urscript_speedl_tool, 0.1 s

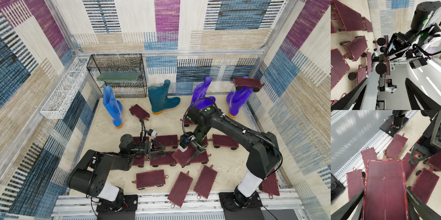R 95 703 302, -47 76 -44, -66 3 75, 75. L -21 708 313, 100 0 -5, 0 -100 -5, 76. Camera 879, -1 78 63, 100 2 0

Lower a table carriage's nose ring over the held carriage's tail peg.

speedl(in_tool([0.000, 0.000, 0.000, 0.00, 0.00, 0.00]), a=5) # right
rq_move(71) # right
speedl(in_tool([0.140, -0.048, -0.048, 0.44, 0.46, 0.13]), a=5) # left
rq_move(18) # left
